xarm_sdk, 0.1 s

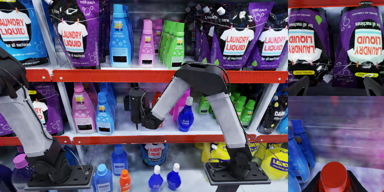R 330 66 151, 99 12 -3, 12 -99 2, 42. L 110 588 225, 83 -1 -56, 2 100 0, 92. Camera -326 40 519, 87 -3 -49, -3 -100 1
right.set_servo_cartesian([330.2, 65.9, 150.6, 141.0, -87.8, 45.7])
right.set_gripper_position(387)
left.set_servo_cartesian([110.3, 587.6, 225.1, 179.6, 56.0, 178.6])
left.set_gripper_position(850)

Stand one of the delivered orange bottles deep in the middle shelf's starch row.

right.set_servo_cartesian([327.0, 75.4, 134.8, 157.0, -87.1, 32.2])
right.set_gripper_position(0)
left.set_servo_cartesian([110.4, 587.5, 225.4, 179.6, 56.0, 178.6])
